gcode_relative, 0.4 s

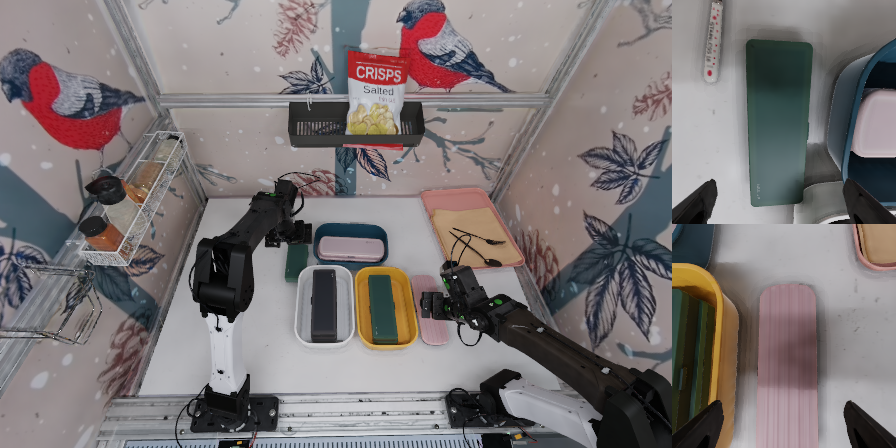R 243 -221 93, 51 8 -86, -2 -99 -10, 90. L 448 196 105, 23 -11 -97, 0 -99 11, 91. Camera -128 74 882, 64 -1 -77, -2 -100 1

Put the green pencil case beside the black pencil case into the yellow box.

T1 G91 G1 X0.0 Y0.0 Z0.0 A0.0 B0.0 C0.0 S91.2
T2 G91 G1 X0.5 Y0.2 Z-2.6 A0.0 B0.0 C0.0 S90.9
